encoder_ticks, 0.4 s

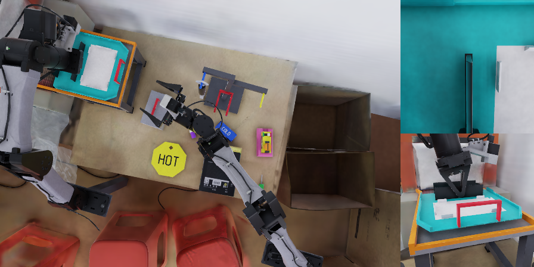R joints 51 154 127 34 -25 2, 403 211 210, 24 96 11, 97 -24 0, 92. L joints 9 120 126 -81 2 6, 447 464 203, 25 1 -97, 4 -100 0, 3. Camera 290 26 1010, 6 2 -100, 28 -96 0
2632,3795,3487,2440,1761,2073,92,2147,3409,3480,1124,2071,2117,3

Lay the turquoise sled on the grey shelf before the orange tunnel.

2632,3795,3487,2440,1761,2073,92,2147,3409,3477,1132,2071,2116,0
